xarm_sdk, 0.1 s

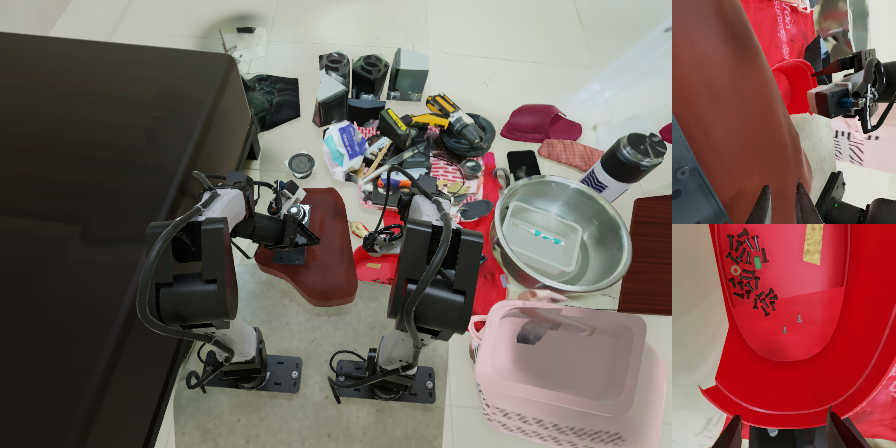R 262 -200 98, -3 -12 -99, 100 -9 -1, 48. L 264 35 176, 9 -83 -55, -25 -56 79, 13. Camera -96 -40 917, 48 3 -88, 7 -100 0
right.set_servo_cartesian([262.3, -199.8, 98.2, -179.1, 7.1, 84.7])
right.set_gripper_position(445)
left.set_servo_cartesian([263.9, 34.9, 176.3, 124.9, -14.8, -3.8])
left.set_gripper_position(124)

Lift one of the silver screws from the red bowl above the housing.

right.set_servo_cartesian([262.5, -200.4, 96.2, -179.0, 7.8, 86.3])
left.set_servo_cartesian([282.9, 33.7, 200.7, 122.1, -21.4, -3.5])
